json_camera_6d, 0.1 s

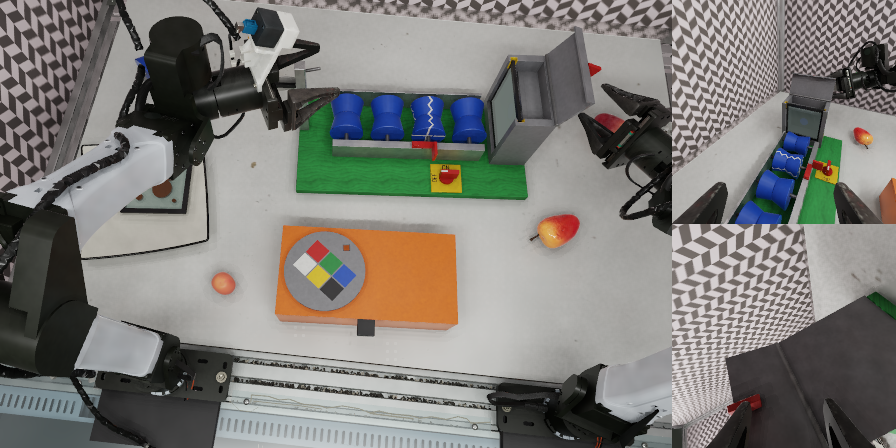R 404 -185 750, -48 -73 48, -29 65 70, 50. L -20 -203 644, 93 -29 23, 35 88 -31, 70. Camera 799, 1 -33 -94
{"right": {"position": [0.404, -0.185, 0.750], "rotation": [0.825, -0.202, 0.527, -0.291, 0.648, 0.704], "gripper": 0.050}, "left": {"position": [-0.020, -0.203, 0.644], "rotation": [0.115, -0.372, -0.921, 0.351, 0.883, -0.312], "gripper": 0.070}}

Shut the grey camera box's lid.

{"right": {"position": [0.404, -0.200, 0.718], "rotation": [0.821, -0.284, 0.495, -0.282, 0.553, 0.784], "gripper": 0.050}, "left": {"position": [-0.020, -0.203, 0.644], "rotation": [0.114, -0.371, -0.922, 0.350, 0.883, -0.312], "gripper": 0.070}}
